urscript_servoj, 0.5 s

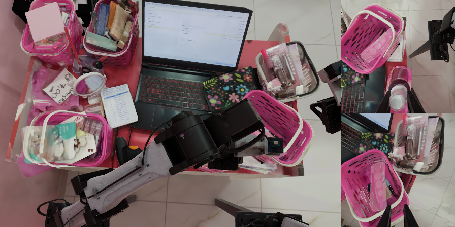R joints -19 87 94 -76 -20 -39, 327 -362 269, 44 21 -87, 41 -91 -1, 19. L joints -61 133 159 -89 14 28, 206 -150 276, 1 -51 -86, -100 4 -4, 24. Camera 125 -13 860, 28 4 -96, 4 -100 -3
servoj([-0.3293, 1.5130, 1.6390, -1.3223, -0.3429, -0.6879]) # right
rq_move(204) # right
servoj([-1.0656, 2.3134, 2.7739, -1.5484, 0.2394, 0.4881]) # left
rq_move(189) # left

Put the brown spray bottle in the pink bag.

rq_move(203) # right
servoj([-1.0811, 2.3597, 2.8160, -1.5272, 0.2734, 0.4917]) # left
rq_move(207) # left
